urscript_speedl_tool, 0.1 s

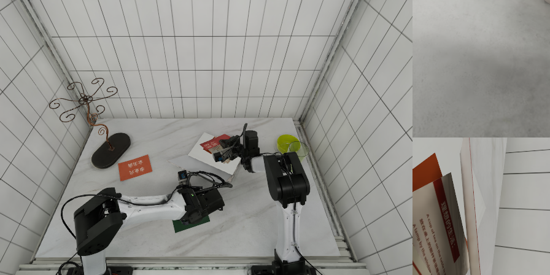R 69 804 650, -65 35 68, -13 -93 35, 7. L -85 798 383, -24 68 69, 95 2 31, 58. Camera 876, 0 76 65, 100 0 0

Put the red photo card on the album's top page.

speedl(in_tool([-0.002, 0.019, 0.002, 0.34, -0.04, 0.15]), a=5) # right
rq_move(211) # right
speedl(in_tool([0.000, 0.000, 0.000, -0.02, -0.03, -0.04]), a=5) # left
rq_move(89) # left
